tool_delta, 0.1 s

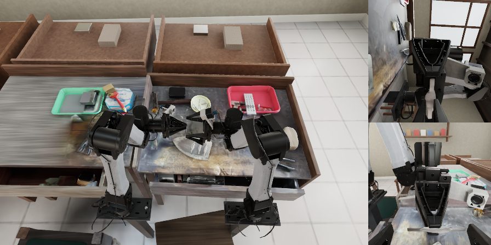R 17 758 493, -100 0 3, 3 2 100, 92. L -4 757 497, 100 1 -3, 1 -100 4, 11. Camera 917, 0 83 56, 100 0 0

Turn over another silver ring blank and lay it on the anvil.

R502502500500500500501 L500501500500500501489
